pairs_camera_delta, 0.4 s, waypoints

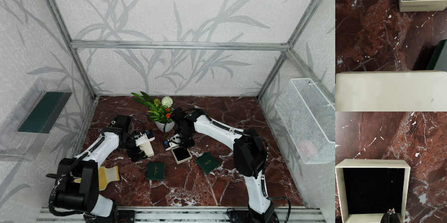R 70 177 901, -16 61 78, -40 -76 51, 3. L -124 188 865, 47 40 78, 37 72 -59, 87. Camera 885, 1 -63 -77

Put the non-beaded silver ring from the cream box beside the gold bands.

R: position x=+143 y=-26 z=-16 rotation rx=+0.2 ry=+12.3 rz=+14.5 grip=-3 | L: position x=+0 y=+0 z=+0 rotation rx=+0.0 ry=-0.1 rz=-0.1 grip=-2
